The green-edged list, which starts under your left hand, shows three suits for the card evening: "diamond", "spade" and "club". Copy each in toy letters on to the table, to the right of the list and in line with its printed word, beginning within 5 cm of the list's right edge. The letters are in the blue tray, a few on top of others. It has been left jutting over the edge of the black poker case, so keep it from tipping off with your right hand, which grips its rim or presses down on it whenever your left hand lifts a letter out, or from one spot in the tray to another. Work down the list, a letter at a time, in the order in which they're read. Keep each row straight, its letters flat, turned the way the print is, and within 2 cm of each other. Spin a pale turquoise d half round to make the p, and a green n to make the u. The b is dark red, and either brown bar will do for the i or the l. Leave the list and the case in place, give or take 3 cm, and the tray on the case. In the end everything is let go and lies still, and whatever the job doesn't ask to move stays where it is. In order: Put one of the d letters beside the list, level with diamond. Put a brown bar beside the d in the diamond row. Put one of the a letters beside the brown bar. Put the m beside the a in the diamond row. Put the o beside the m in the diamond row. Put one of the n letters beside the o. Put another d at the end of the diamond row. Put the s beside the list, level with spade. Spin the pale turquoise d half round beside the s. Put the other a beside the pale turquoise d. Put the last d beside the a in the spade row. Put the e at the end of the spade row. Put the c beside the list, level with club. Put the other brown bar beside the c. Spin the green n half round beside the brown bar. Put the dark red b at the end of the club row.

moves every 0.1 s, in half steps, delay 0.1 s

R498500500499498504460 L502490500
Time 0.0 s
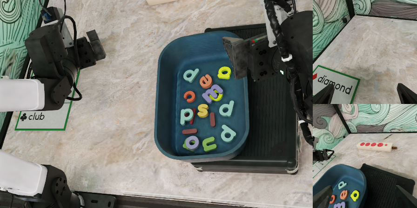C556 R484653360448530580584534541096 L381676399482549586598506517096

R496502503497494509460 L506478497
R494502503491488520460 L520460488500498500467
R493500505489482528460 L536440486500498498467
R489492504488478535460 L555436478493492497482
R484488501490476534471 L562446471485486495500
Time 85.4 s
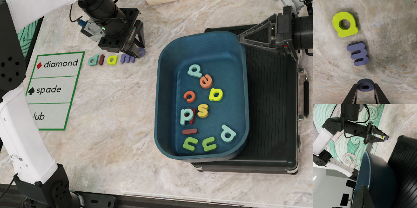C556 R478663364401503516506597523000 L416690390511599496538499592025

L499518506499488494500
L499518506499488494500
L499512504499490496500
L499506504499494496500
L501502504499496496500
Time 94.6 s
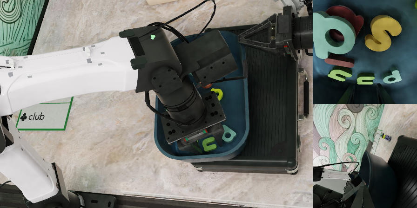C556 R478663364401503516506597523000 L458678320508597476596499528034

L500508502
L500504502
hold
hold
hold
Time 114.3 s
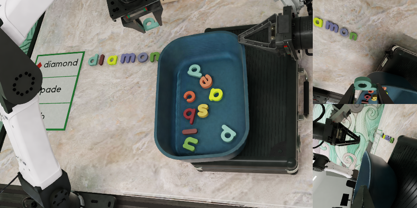C556 R478663364401503516506597523000 L436659381498600499596502528032

L497534529499444494500
L498540525499444494500
L499548518495444495500
L500554514495444495500
L500556514495444493500
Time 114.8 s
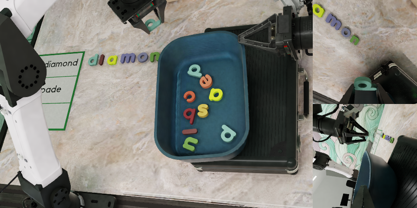C556 R478663364401503516506597523000 L435666386501600498582501558032

L500554512495444493500
L502554512497442492500
L502554512496442490500
L504556510496442490500
L504554511498442490500
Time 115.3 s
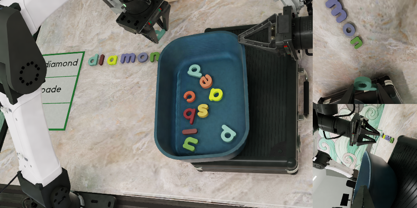C556 R478663364401503516506597523000 L434676387505600496558501582032

L504552511498442490500
L504552510498444488500
L504536510500458490500
L504532510501462492500
L506526509501466492500
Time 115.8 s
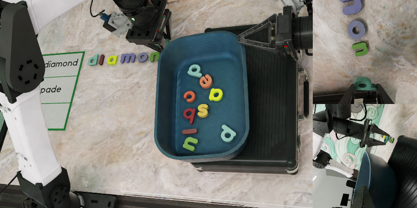C556 R478663364401503516506597523000 L433686388510599497530500596032

L503528506501466492500
L498524502499472494500
L498520500499480494500
L500516502501484496500
L500518500499486496500
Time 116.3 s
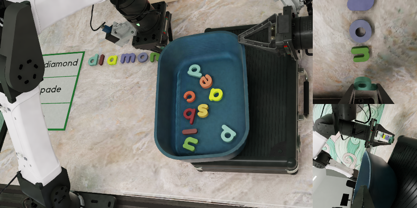C556 R478663364401503516506597523000 L434690389512599500514499599032

L500518498499488496500
L500518498499490496500
L497514496498492498500
L497510496
L497506496
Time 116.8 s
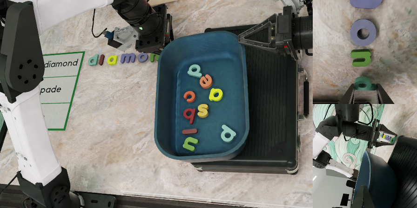C556 R478663364401503516506597523000 L434693389514599501508498600032

L497506496
L497506494
L497506494
L497506494
L495506495
L495506497
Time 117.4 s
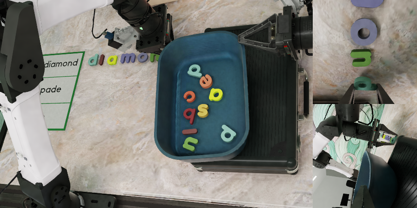C556 R478663364401503516506597523000 L434693389514599501507498600032

L498502498
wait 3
L504502499500496500500
L508506499500492498500
L508510497498494500500
L505512495
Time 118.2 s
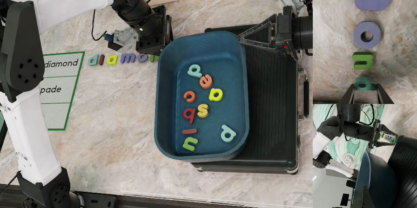C556 R478663364401503516506597523000 L434694389514599500504499600032

L503512495
L504508497
L504506497498500500500
L504506497
L504504497
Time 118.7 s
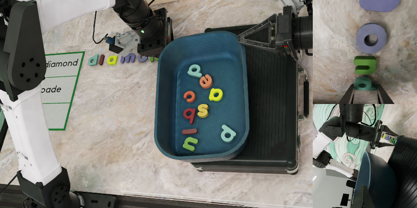C556 R478663364401503516506597523000 L433696388514599499503500600032

L504502499
L504502499
L504502499
L504502499500500500515
L504502499500500500515
L504502501500500500510
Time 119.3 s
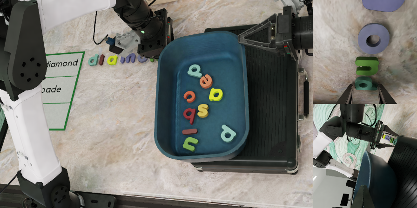C556 R478663364401503516506597523000 L433696388514599498503502600041

L503502506
L506484509508500499500
L509464515511500496500
L508448513511504496500
L508430511511508496500
L507414507510522498500
L506404499509536503500
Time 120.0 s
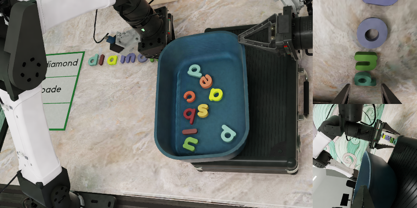C556 R478663364401503516506597523000 L434694389515599499503501600046

L505400491509548505491
L501402482507556507491
L496406474506560509494
L493408473506560509500
L491408471508562509500
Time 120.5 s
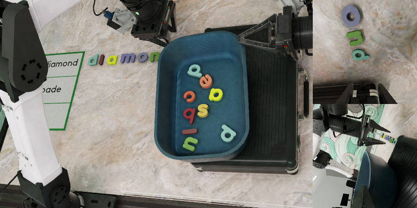C556 R478663364401503516506597523000 L438682389513599497529499596038

L491410469508562511500
L492410467508562511500
L494410466510562510500
L494414463510562508500
L493418459512562508500
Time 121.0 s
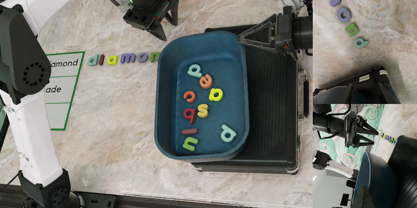C556 R478663364401503516506597523000 L440671385508600495560499580037

L494420454512560508500
L498420452513560506500
L502426451515560505500
L503432449515560505500
L503442449517560503500
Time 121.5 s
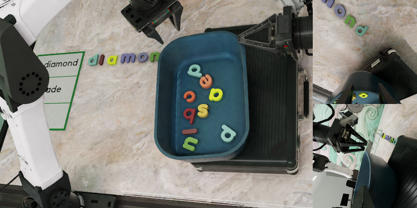C556 R478663364401503516506597523000 L444664377503600495584500554037

L503450447517560503500
L501460445515560504500
L503466449517560503500
L506472450516558501500
L506472452518558501500
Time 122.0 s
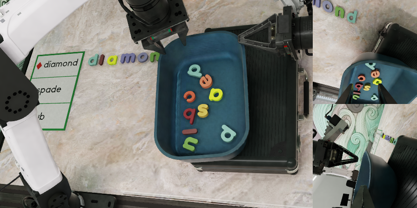C556 R478663364401503516506597523000 L448660365500600499598500521037

L511472456520558497500
L511470458520558497500
L511470458519558495500
L513472459519558495500
L513476459519558493500
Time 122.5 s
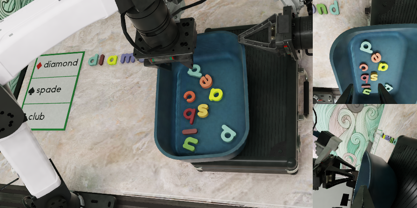C556 R478663364401503516506597523000 L451660353499600503599501486037

L515478459519558493500
L514484461519558491500
L516490465519558491500
L513502471518558489500
L515510479518558487500
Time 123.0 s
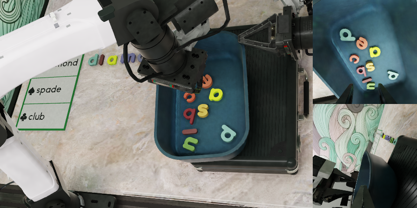C556 R478663364401503516506597523000 L455662343502600506588501453037

L512520488518558485500
L516520497517558483500
L517504503515544483500
L519500507515540481500
L519498507513538482500
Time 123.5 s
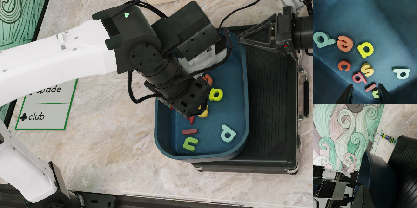C556 R478663364401503516506597523000 L455671339506600508571501429037

L513502504511538484500
L513496506509532484500
L514490508509524484500
L514486508509518484500
L511488506507516484500
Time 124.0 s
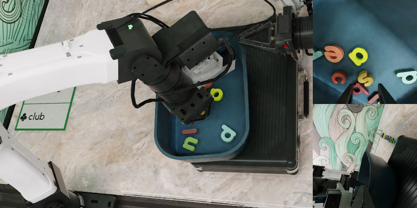C556 R478663364401503516506597523000 L455676338510599509558501418037

L509490505508514486500
L509490505508514486500
L509484507506512487500
L509478507506508487500
L509476507506506487500
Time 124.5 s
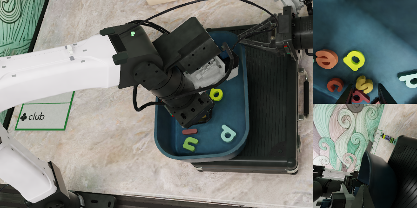C556 R478663364401503516506597523000 L456678338512599509552501415037

L507476507506504487500
L505476507506504489500
L505474505504504489500
L505476505505502491500
L503486506503502493500
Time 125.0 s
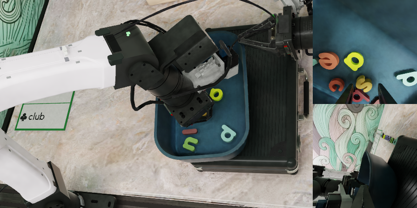C556 R478663364401503516506597523000 L456676339516598510551501414037

L500496502
hold
hold
hold
hold
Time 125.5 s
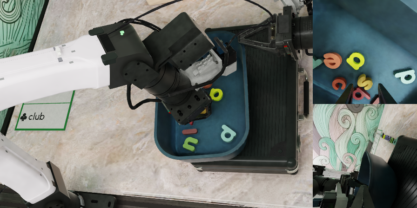C556 R478663364401503516506597523000 L457675339518598511550501414037

L498508500501510504500
L498516500501520508500
L496522501499518508500
L496528501498512511500
L496528499498506511500
L496526499497502509500
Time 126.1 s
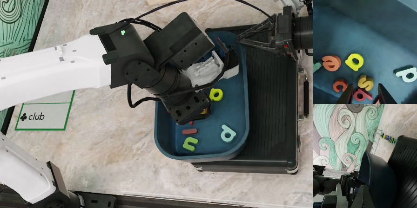C556 R478663364401503516506597523000 L456676339517598510543502410037

L498520498497500507500
L498518498497500507500
L498518498497500507500
L498518498497500507500
L498514498
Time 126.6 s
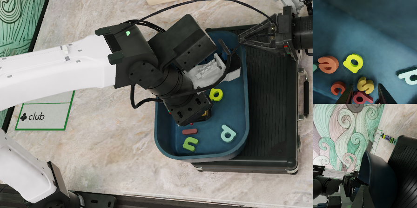C556 R478663364401503516506597523000 L456678339515598509543502410037

L500506500
hold
hold
hold
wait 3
L500500500500500500484
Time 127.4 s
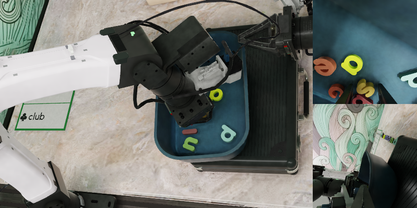C556 R478663364401503516506597523000 L456679339513599508543502410037

L500500500500500500484
L500500502502500500491
hold
L501480504505500495500
L503462506508500488500
L503434504508500488507
L501406504506500489500
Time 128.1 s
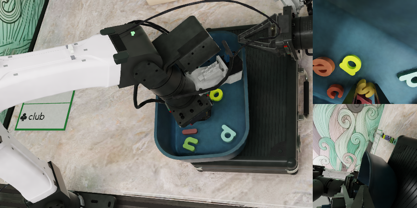C556 R478663364401503516506597523000 L456678338514599508543501410025

L493380505505500491500
L481370507503502495500
L447392513
L420416520
L403448525499504504500
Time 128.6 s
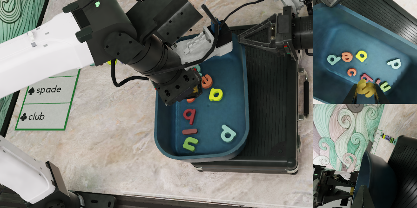C556 R478663364401503516506597523000 L455660342519598511543502410025

L403466525498506502500
L411476524498508500500
L412492519498510500500
L414498521498512500500
L416500521498512498500
